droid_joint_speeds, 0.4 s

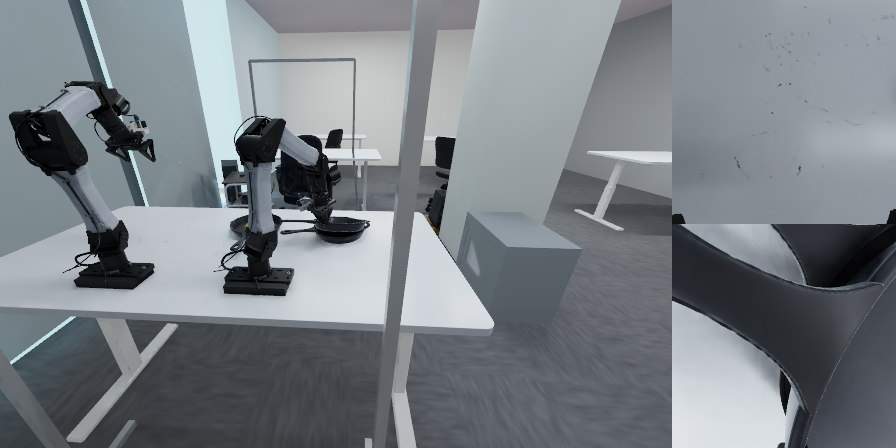R joints -32 95 64 -53 2 -91, 265 -399 86, 9 -9 -99, 85 -51 13, 4. L joints 14 76 98 -83 7 12, 275 279 328, 49 0 -87, 0 -100 0, 94. Camera -650 -505 487, 92 6 -40, 7 -100 0

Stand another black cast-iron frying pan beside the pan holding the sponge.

[0.00, -0.12, 0.03, 0.14, -0.02, 0.02, 1.00, 0.00, 0.00, 0.00, 0.00, 0.00, 0.00, 0.00]
